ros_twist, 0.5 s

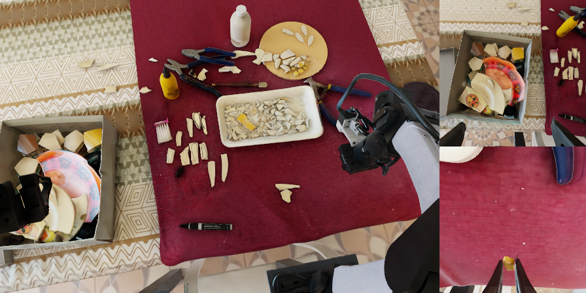R 264 -364 51, -5 2 -100, 5 -100 -3, 12. L 273 281 315, 50 3 -87, 2 -100 -2, 92. Camera 153 -22 743, 30 -4 -95, -17 -98 -1

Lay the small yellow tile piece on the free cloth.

right_twist: {linear: {x: -0.041, y: -0.034, z: -0.072}, angular: {x: 0.01, y: 0.11, z: -0.10}}
right_gripper: {position: 0.000}
left_twist: {linear: {x: 0.000, y: 0.000, z: 0.000}, angular: {x: 0.00, y: 0.00, z: 0.00}}
left_gripper: {position: 0.092}
